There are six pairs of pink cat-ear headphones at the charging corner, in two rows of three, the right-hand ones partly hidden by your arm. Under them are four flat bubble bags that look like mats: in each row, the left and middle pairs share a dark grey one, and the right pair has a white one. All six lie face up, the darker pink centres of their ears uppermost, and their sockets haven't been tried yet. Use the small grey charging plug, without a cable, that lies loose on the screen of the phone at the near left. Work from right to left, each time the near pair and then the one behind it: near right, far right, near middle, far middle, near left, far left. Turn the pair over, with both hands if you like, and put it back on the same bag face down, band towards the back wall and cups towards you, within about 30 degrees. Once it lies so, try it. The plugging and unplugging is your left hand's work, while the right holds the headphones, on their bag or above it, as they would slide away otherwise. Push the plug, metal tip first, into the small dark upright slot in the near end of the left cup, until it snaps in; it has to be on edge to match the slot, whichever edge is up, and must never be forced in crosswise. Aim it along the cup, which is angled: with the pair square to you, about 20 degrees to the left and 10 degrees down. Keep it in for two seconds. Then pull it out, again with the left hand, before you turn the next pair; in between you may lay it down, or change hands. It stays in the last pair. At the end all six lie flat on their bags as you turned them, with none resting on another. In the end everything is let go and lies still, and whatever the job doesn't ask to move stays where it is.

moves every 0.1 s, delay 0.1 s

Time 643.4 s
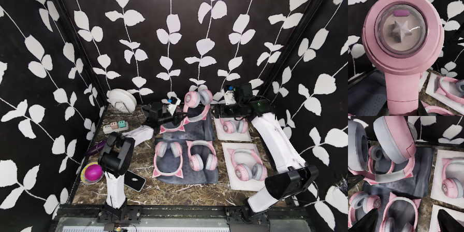C551 R561651381475575561597514521078 L519669391590509543544484411031

R502518500494499495500 L499498500567507532490
R501516501495499496500 L499499499567507533490
R501512501496500497500 L499500499567507533490
R500506500 L499501499567507533490
R498503502 L499501499561506530490
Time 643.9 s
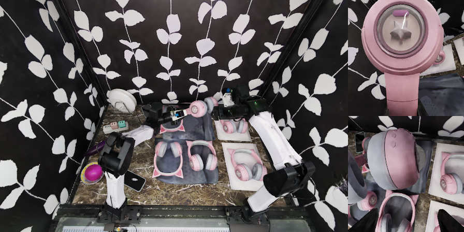C551 R562656381479580557597511521078 L518669393591510541524568431031

R496504505 L499501499552505526490
R496506506 L499502499542504522490
R496507507 L499502499532503517490
R496508508 L499503499526502514490
R495509509 L499503499522502512490
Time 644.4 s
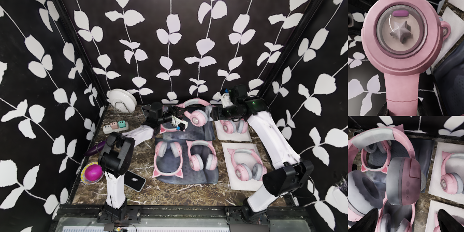C551 R561657381479580556597510522078 L518668395591510541496599484031

R495511509 L499503499520502511490
R495511508 L499504499514501509490
R497509507 L499504498508501506490
R498506506 L499505498502500504490
R498505505 L499505499
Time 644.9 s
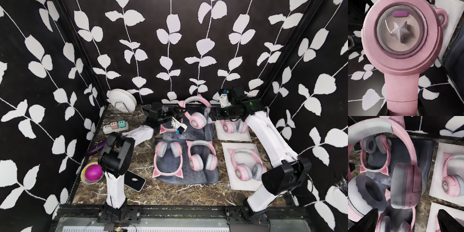C551 R560658382479580556597510522078 L517667395591510541485598509031

R499505504 L499505498496499501490
R499505504 L498505499495499500490
R499505504 L498505499494499500490
R499504503 L498505499494499500490
R499503502 L499505498495499500490
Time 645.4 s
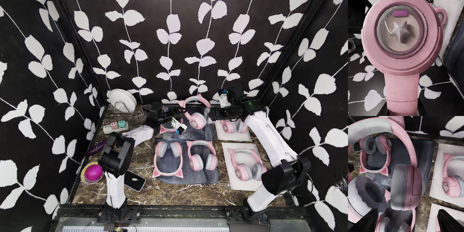C551 R560659383479580557597510522078 L517667395591511541484598511031

L499504499495499500490
L499504499496499500490
L499504500
L499505500
L499504500
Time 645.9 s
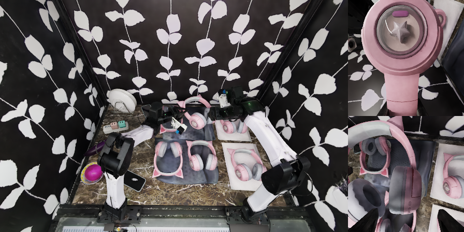C551 R559660384479579557597510521078 L517667395591512541484598507031

L499503500
L500503500
L500503500
L500502499
L500502499
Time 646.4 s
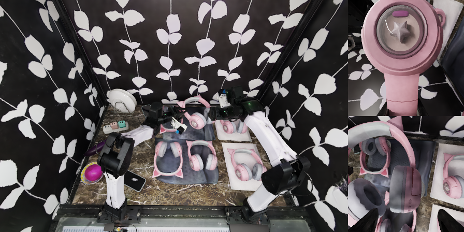C551 R559660384479579557597511521078 L517668395590512541484598506031

hold
hold
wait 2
R498506502
R496512505499501500500
R493520512
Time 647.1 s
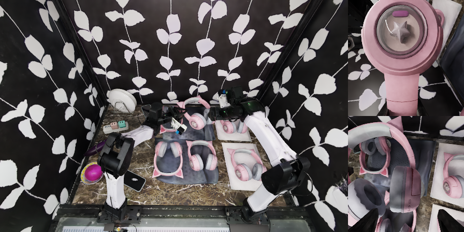C551 R559662384479580556597511521078 L517669395590513541484598506031

R492523519
R494520518
R497517518
R499512516
R499510516
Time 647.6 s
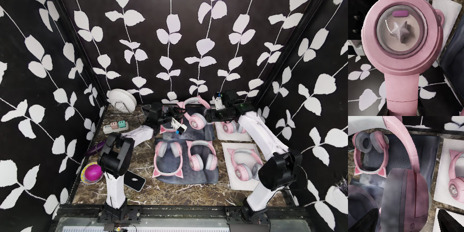C551 R557669388479581555597511521078 L517669395590513541484598506031

R500511515
R500510513
R501509512
R501508510
R501509510
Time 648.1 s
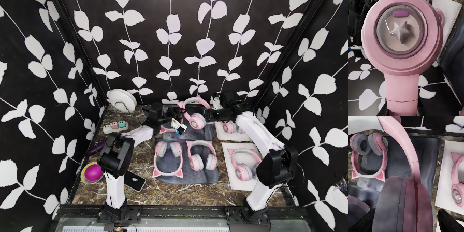C551 R556673391479580556597511521078 L517669395590513542483598506031

R502511511
R502511510
R502509508499500500487 L501499499
R502507505499500500487 L501499499
R502504504500500500492 L501498499
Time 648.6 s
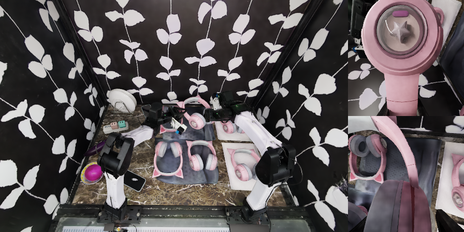C551 R556675393479580556597511520070 L516669395590513542483598506031

R502501504 L501498499
R502501504
R502501503
R502502502
R501501501
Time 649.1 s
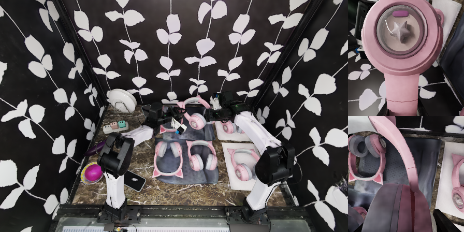C551 R557676394479580556597511520066 L517669395590513541483598506031

hold
hold
hold
R500501500500500500460
R500501500500500500460
R500501500499500500460
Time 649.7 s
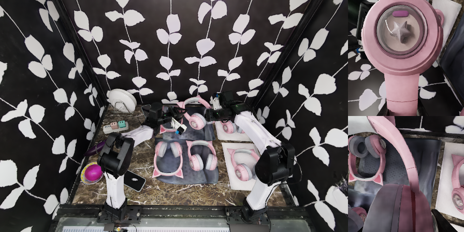C551 R557676394479580557597511520058 L517669395590513541484598506031

R500501499499500500460
R500501499499500500460
R500501500500500500460
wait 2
L500499500501500500532
L500499500501500500532
